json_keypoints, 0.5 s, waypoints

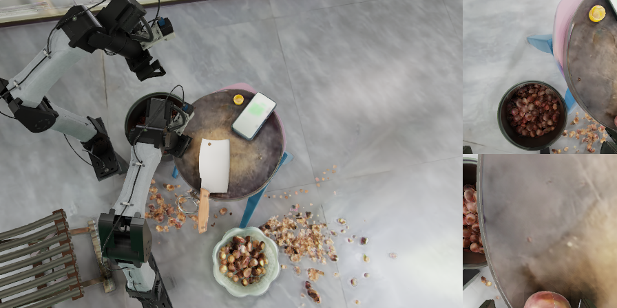R 250 120 401, 27 19 -94, 56 -83 -1, 59. L 279 292 581, 47 -1 -88, 2 -100 2, 92. Camera 250 -275 1468, 12 26 -96, 91 -41 0
{"right": {"points": [217.3, 96.2, 514.3, 227.6, 152.3, 401.5, 272.4, 86.7, 400.9]}, "left": {"points": [222.9, 293.5, 686.9, 280.3, 236.3, 582.1, 278.1, 348.4, 579.7]}}

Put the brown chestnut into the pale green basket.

{"right": {"points": [217.1, 95.5, 512.2, 237.8, 134.3, 398.8, 260.6, 101.5, 398.8]}, "left": {"points": [222.9, 293.5, 686.9, 280.3, 236.3, 582.1, 278.1, 348.4, 579.8]}}
